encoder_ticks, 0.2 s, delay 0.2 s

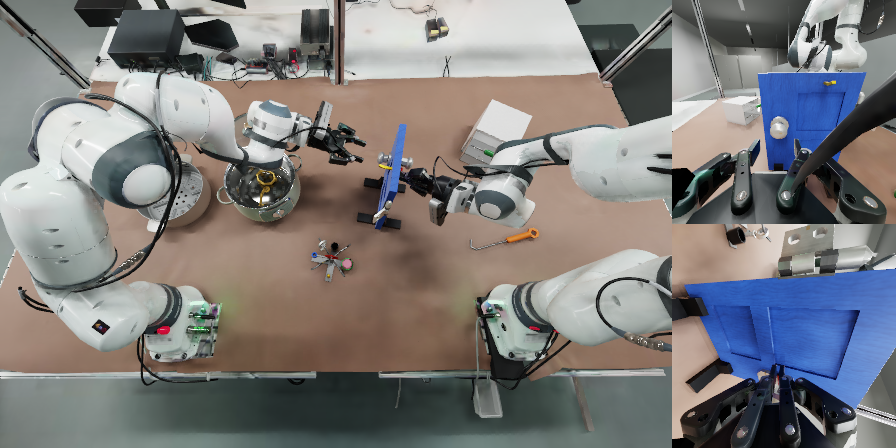R joints 30 -3 3 -160 153 129 94, 387 -183 188, 53 78 -34, 8 35 93, 5. L joints -37 34 0 -104 -97 119 136, 463 -57 205, -20 -94 -28, -98 21 0, 56. Camera -51 22 935, 35 1 -94, 0 -100 -1
2390,2010,2082,226,3794,3519,3116,5,1630,2434,2046,866,940,3401,3598,56

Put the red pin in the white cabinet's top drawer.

2381,1876,2065,153,3720,3554,3181,0,1630,2434,2046,866,940,3401,3598,56
